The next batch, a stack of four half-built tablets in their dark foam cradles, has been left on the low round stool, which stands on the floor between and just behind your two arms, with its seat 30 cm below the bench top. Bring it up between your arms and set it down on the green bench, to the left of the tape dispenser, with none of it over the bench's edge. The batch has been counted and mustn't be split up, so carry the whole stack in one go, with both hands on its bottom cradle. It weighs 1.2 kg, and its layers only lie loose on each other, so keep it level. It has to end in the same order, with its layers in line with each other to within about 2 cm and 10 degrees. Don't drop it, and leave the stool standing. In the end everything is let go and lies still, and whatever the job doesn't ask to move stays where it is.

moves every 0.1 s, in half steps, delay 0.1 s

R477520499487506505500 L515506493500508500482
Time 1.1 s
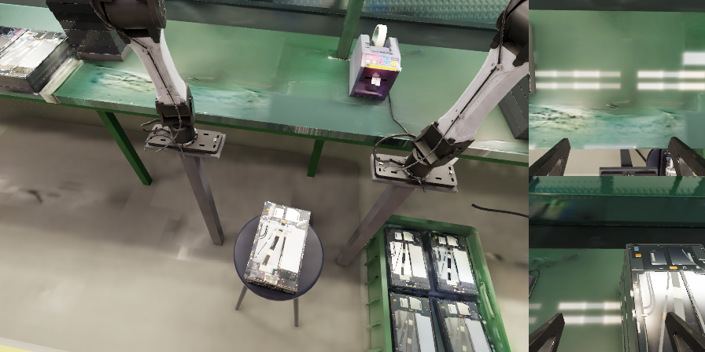C556 R680571417515554583599497484095 L448573453507589545599501485095

R454540495475510509500 L532514485502514498482
R448540495473512510500 L535514482502516498490
R434530495469510510500 L536510478504518497500
R429524494465512509500 L538508478505520497500
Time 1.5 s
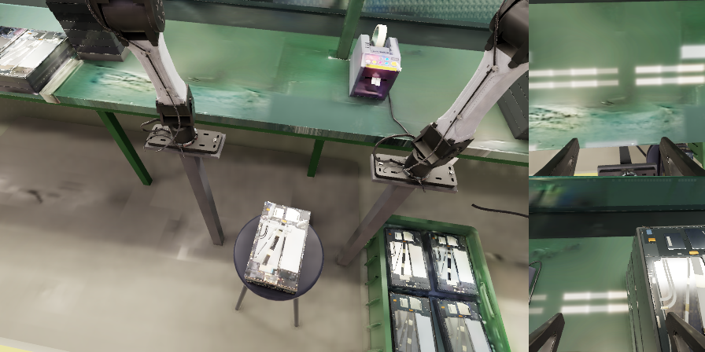C556 R675577417515562577598500481095 L451577451509590543598500480077

R419532492464510512500 L544514475503522495500
R412538488464510512500 L545518472501522496500
R414540479463510510500 L544516475501522496500
R415540477465510507500 L543518473501524496500
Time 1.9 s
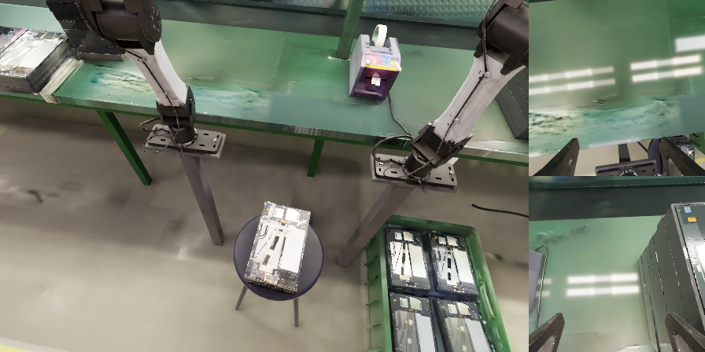C556 R662582418513575565598501480095 L457580446513590541596499470077

R419538472464508505500 L541520471503524495500
R420538470464508503500 L541520469503524495500
R422536467465506501500 L542520469503524495500
R423536465465504501500 L543518471503524493500
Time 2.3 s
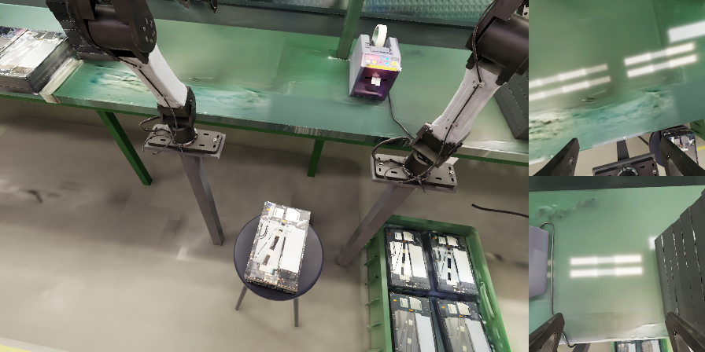C556 R649588417511585552598499481095 L462585441518591537592498460077

R424536461467502499500 L541522471503524493500
R428536460467502497500 L539522471501524494500
R426538460468500494500 L541522469503526493500
R428536460470498494500 L542522469503528493500
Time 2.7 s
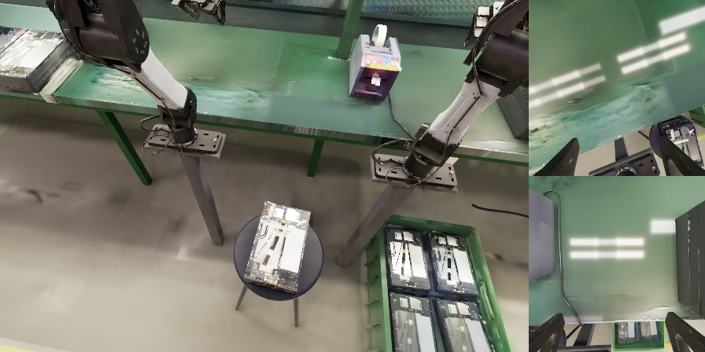C556 R636594414510592538599496485095 L468590436523591534586496450077

R430538459470494492500 L542526465503528493500
R430538457469492490500 L542526465502528491500
R434538459471492490500 L540526465500528492500
R435538461473490489500 L540526467500528492500
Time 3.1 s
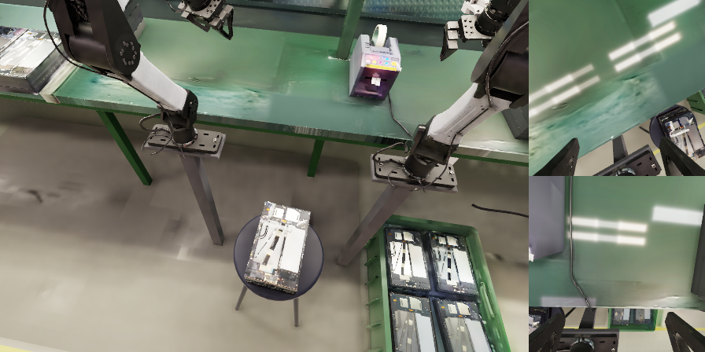C556 R623600411510596526599491495095 L473595430529591529579495439077

R437538460475488487500 L540526467502528491500
R439538462477488486500 L540526465502528491500
R441538461478486484500 L538524466502528491500
R443538461480484484500 L540524467502528491500
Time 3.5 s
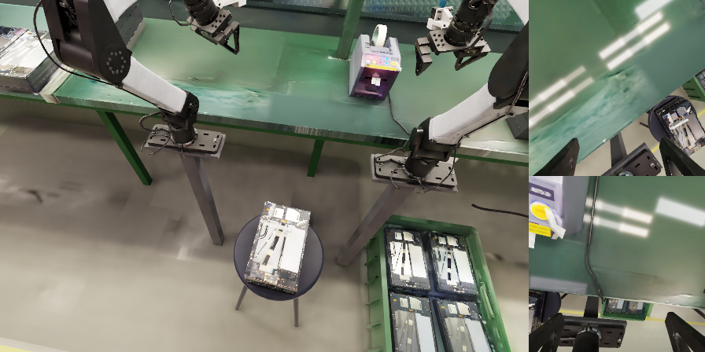C556 R610607407511598516599487509095 L478601424534591524570493429077

R446536464482484483500 L539524469502528491500
R448534464484482483500 L538526468500528490500
R448534464486482481500 L536524468502528489500
R447538460486480481500 L538526466500530490500
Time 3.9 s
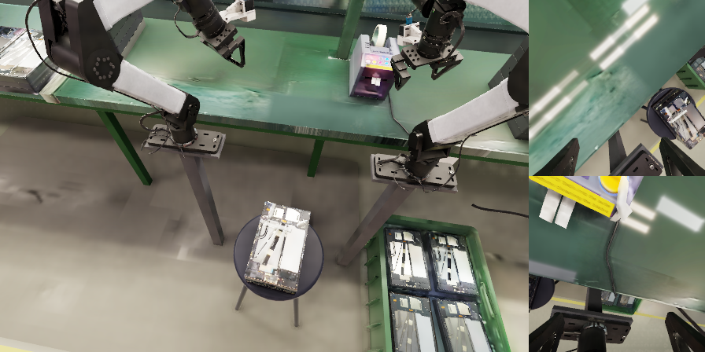C556 R598614403515598510595483525095 L483607418538591518559491420077

R447540460488480480500 L540526465500532490500
R449540460492478479500 L542528465500532490500
R449538460495478478500 L542528465500532490500
R470524474501488484500 L532516475502524489500
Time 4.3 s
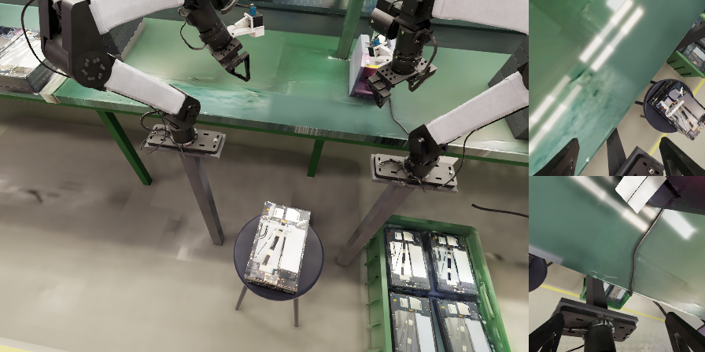C556 R586621397522597506587478543095 L487613412541590510546489412077

R472522473503488483500 L532514475502524489500
R469524470507484482500 L535518472502526489500
R456534456506474478500 L539528461498534490500
R455538452508474478500 L538532459498536490500
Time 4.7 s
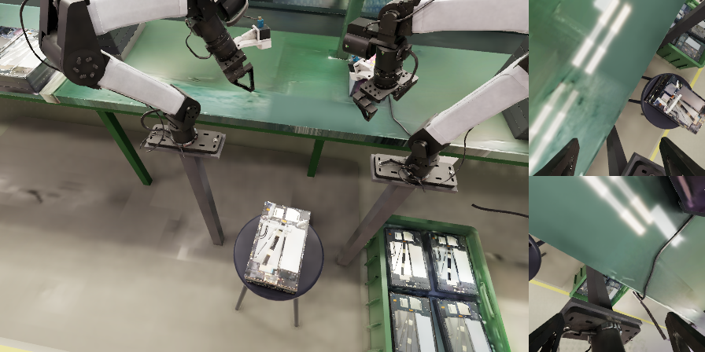C556 R578626391527596509579473555095 L491618408544590505535488407077

R476522472509488484500 L531518473498526490500
R476522472514490487500 L533518471500526490500
R473522469518486488500 L536520466500530490500
R464530454518478486500 L538530455498534490500
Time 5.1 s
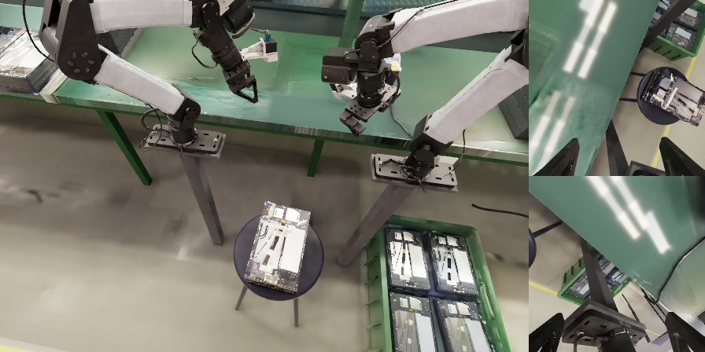C556 R570631385531594515570467564095 L495622403546589498522487403077

R462534453520478488500 L537530453498536490500
R460532455525480493500 L537528453498536490500
R460532453528480496500 L537528453500538488500
R474520473522488497500 L530518467500528490500
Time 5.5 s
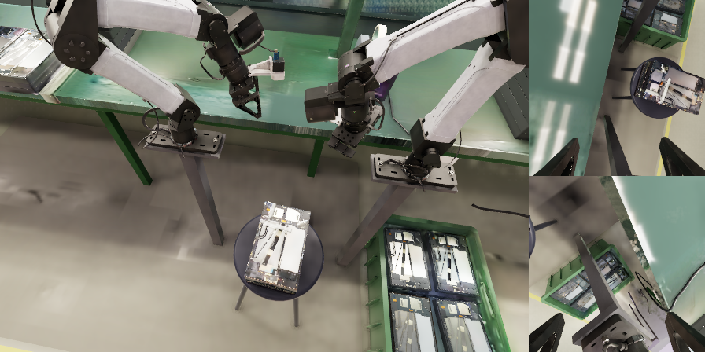C556 R562638375532591527556459572095 L499629396545589489504485401077

R476520472525490501500 L528518466500528490500
R473522467525488503500 L531520463498530490500
R463528452529482504500 L531528451496536491500
R471518469524488505500 L523520463496528491500
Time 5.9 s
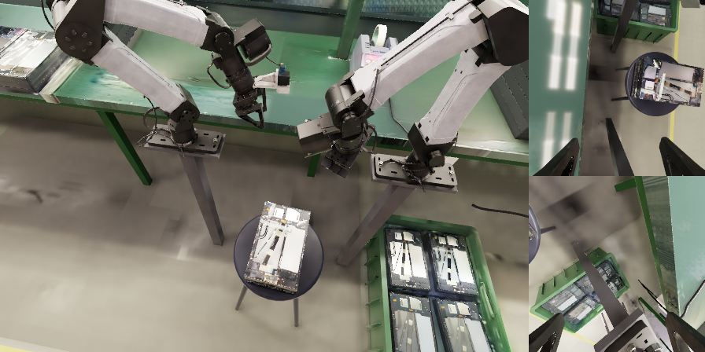C556 R557643367529588537549453574095 L502634390544588482489486402077

R467518470523490512500 L523518463498528490500
R464518463526490515500 L526520460498530488500
R459528449528484517500 L526532450498536490500
R468518466523488514500 L518522461496526493500
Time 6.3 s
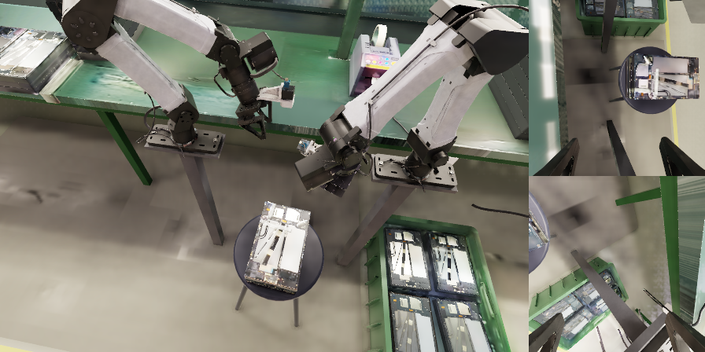C556 R552649359522586547544449574095 L504639385542588476475485404077

R467516470522492518500 L521520463498526490500
R464518465523490522500 L523522463498528488500
R461528451526486525500 L520534451496534491500
R459534443527484529500 L516540450496536493500
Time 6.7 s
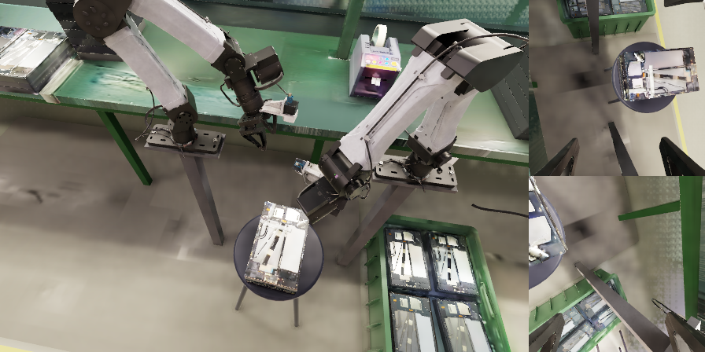C556 R548654351511583554543447573095 L506644379539587471463486408077

R458532445525488534500 L520538451498536490500
R454530446522490538500 L521536453498536488500
R452530447521490541500 L519538455498536488500
R452528447519492541500 L518540457495536487500
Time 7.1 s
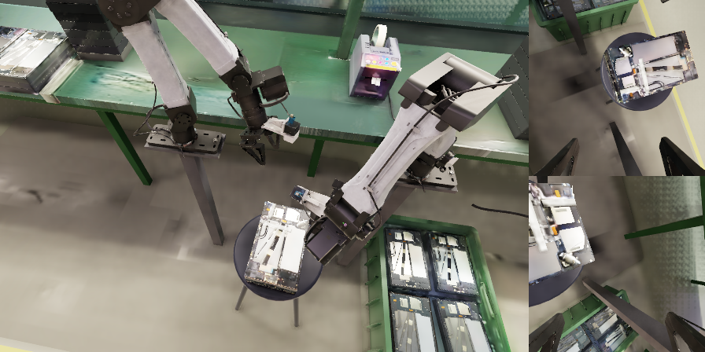C556 R543662339495579561544447572095 L506652373533588465448485416077

R452530447517492543500 L516542458495534487500
R454528446516492546500 L514544458495534487500
R456528446514492548500 L515544462497532486500
R456528444512492549500 L515546464497532486500
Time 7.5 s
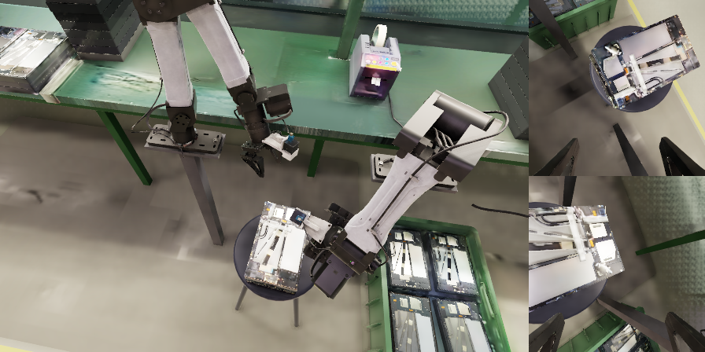C556 R537670328478574563550453573095 L507661368528587460435486425077

R454528444510492549500 L514546470497528486500
R454528444509492551500 L513548473495528487500
R458528443507492552500 L514550479497526484500
R459528443505492554500 L516552480496524482500
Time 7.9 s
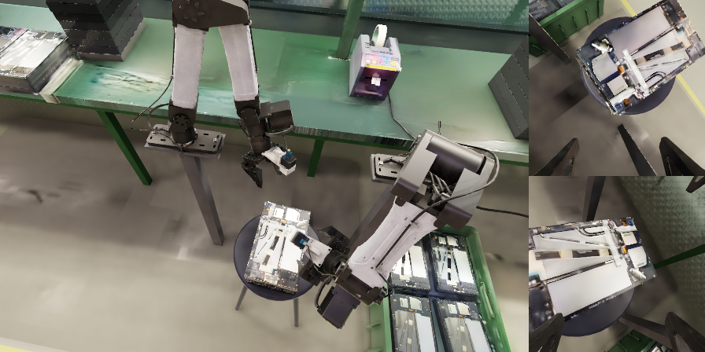C556 R531678317460568562557465575095 L506671365524587458426488434077

R466528444503492553500 L519550486496522482500
R469522451502492549500 L520544490496518482500
R476514464503492542500 L523532491494516483500
R482510473503494534500 L517526492495512487500
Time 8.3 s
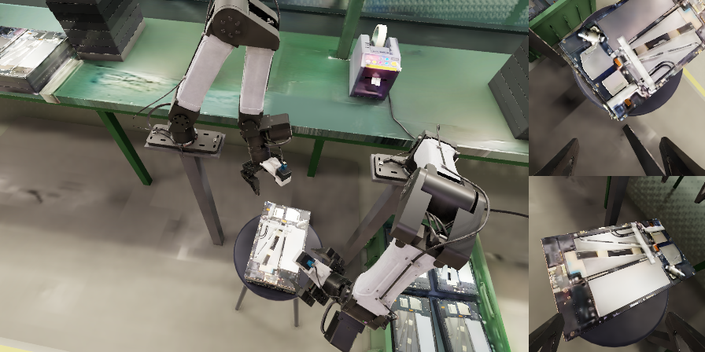C556 R528685307444559558560480577095 L505681364522587457420491440077

R488508480503494526500 L507522494494510491500
R490508484505494522500 L499522496495508495500
R494506489508494517500 L495518497493506497500
R494504493509496514500 L497516496494506499500
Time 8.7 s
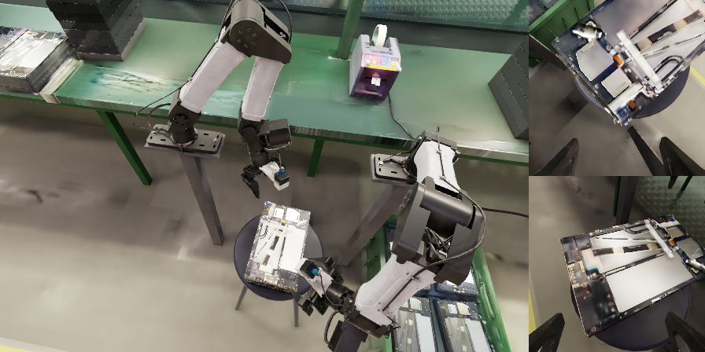C556 R526689303438556555561490579095 L505685364523587456418493443077

R497502495509496514500 L497512496494504499500
R497500496509496512500 L495514495494504499500
R500498502510494510500 L493510495494504501500
R500494510513496505500 L492504493493502504500
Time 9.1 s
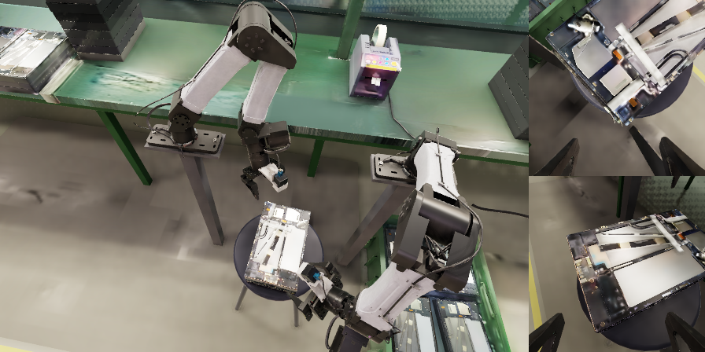C556 R526691301436554554561494579095 L505688364523587456417494444077

R499490516515498501500 L494498493493500504500
R500488518516498501500 L494496491493500504500
R500488518516498501500 L492496491493500504500
R501490516516496501500 L492498491493500504500
R501488516516496501500 L492496491493500504500
R501490516515496501500 L492496491493500504500
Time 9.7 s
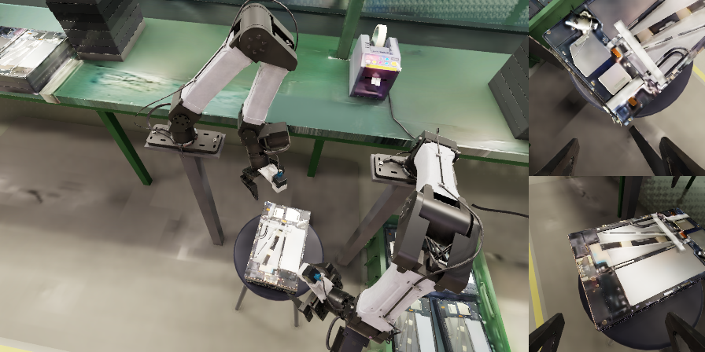C556 R526691300435554554561494579095 L504688364523587456417494445077

R501490516515498501500 L492496491493500504500
R501492514513498501500 L492498493495500503500
R500496510508498500500 L493498495
R499498504 L493500497
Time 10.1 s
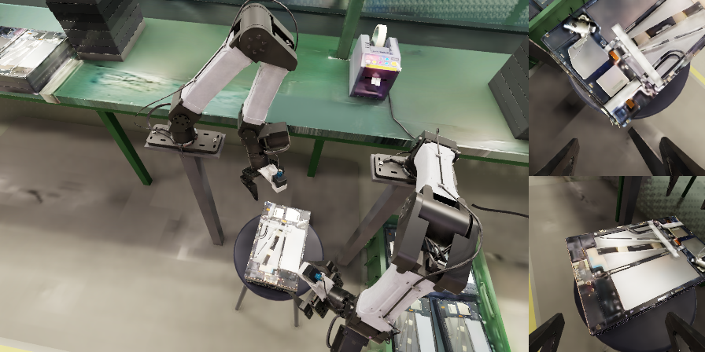C556 R526690302435551556560490579095 L504688364522586454417493445077

L496500499
hold
hold
hold
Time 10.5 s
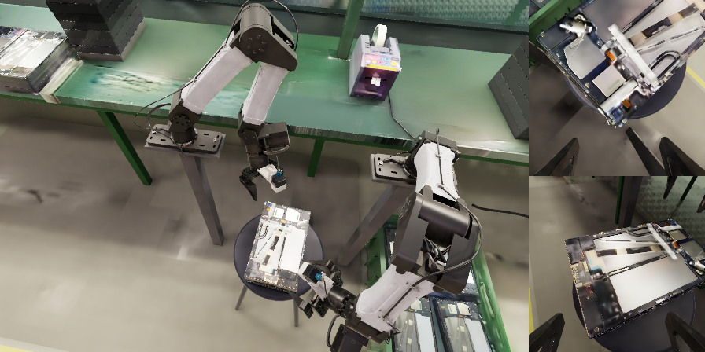C556 R526690302434550556560490579095 L503688363521586453417491445077

hold
R501518485498500502500 L517512494491504488500
R502534471499498504500 L534524487483508477500
R501560473 L547548488486504472500
R503574485 L560558494493502469500
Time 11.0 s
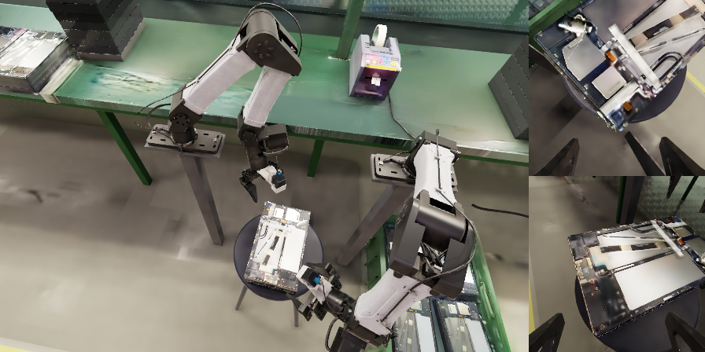C556 R525693300433550556559490580095 L504691363523583450417490445077

R502580500 L550564496498490470500
R498582502 L536568497497478474500
R493576497495502503494 L517568494494470483500
R491564494493500506494 L511560496495470487500
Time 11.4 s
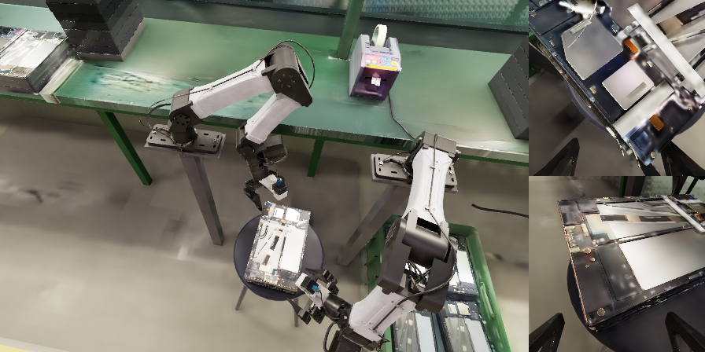C556 R527707301433549557558487580094 L506704362531580449420493440077

R490548492491500506500 L524542499499474484500
R491538496493500504489 L532532497501476484486
R492532500495500503489 L527526494501480485486
R492530502496502503494 L521524494501484487493
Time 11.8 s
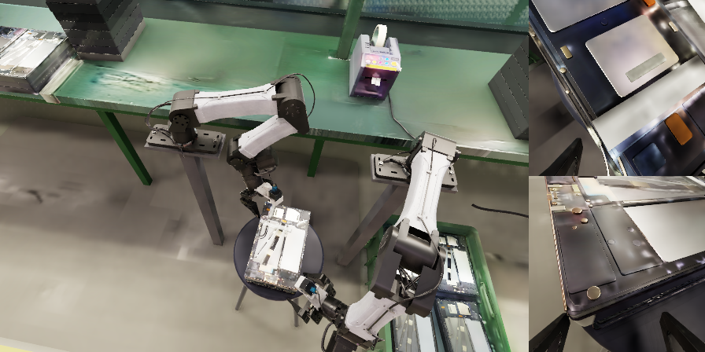C556 R527715301433549556558489580082 L504713361538578450428491432068

R492522502 L518516498502488489500
R494518501496502503492 L515512501502488491492
R496512501498502500492 L513510501503490493492
R496512499496502501495 L506514501503492493495
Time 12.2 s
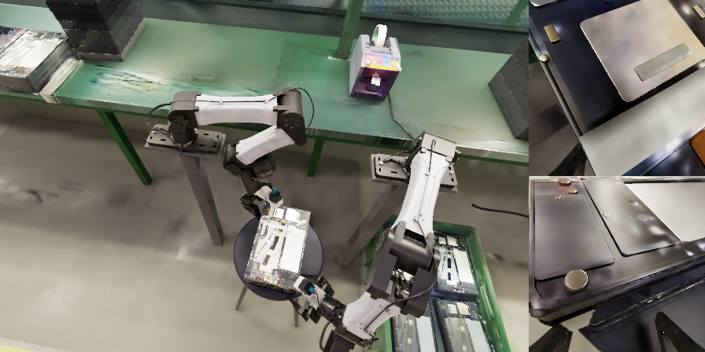C556 R526718302433549556558489580074 L505715359541577451431491428059

R496514499 L502516500503494495500
R496514501 L502516502503494495500
R496510499 L504508501503498495500
R495506497 L507502503503500495500
